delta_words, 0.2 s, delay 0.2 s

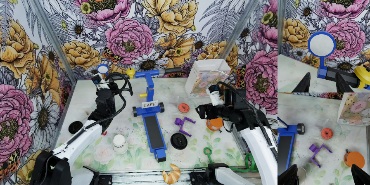R 343 597 394, -14 74 65, 98 1 21, 94. L -164 528 520, -18 -2 98, 92 -37 16, 45. Camera 860, 0 77 64, 100 0 0

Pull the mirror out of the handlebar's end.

R right 0 L right 1 down 9 away 3 tipnear 1 close 1
